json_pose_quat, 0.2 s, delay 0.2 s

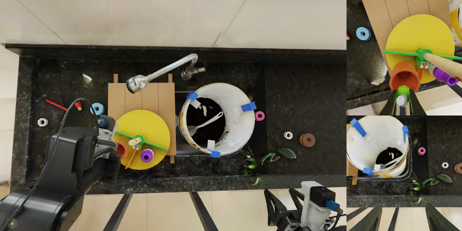R 287 -321 260, 57 0 -82, 0 -100 0, 69. L 397 133 219, 20 -10 -98, -25 -97 5, 20. Camera 459 -10 692, 8 -7 -99, -1 -100 6
{"right": {"position": [0.287, -0.321, 0.260], "rotation": [0.001, -0.955, -0.001, -0.298], "gripper": 0.069}, "left": {"position": [0.397, 0.133, 0.219], "rotation": [0.036, 0.986, -0.124, 0.105], "gripper": 0.020}}

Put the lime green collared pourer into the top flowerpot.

{"right": {"rotation": [0.001, -0.954, 0.000, -0.298], "gripper": 0.068}, "left": {"position": [0.395, 0.131, 0.198], "rotation": [0.053, 0.986, -0.122, 0.103], "gripper": 0.000}}
